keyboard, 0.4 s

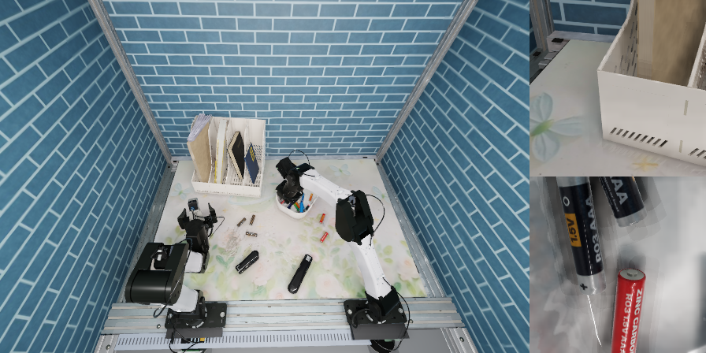R 95 841 554, -19 97 15, 72 24 -65, 19. L -265 769 462, -29 18 94, 96 3 29, 91. Camera 895, 1 77 64, 100 -1 0

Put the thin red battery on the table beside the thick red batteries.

R> f8 w5 e3
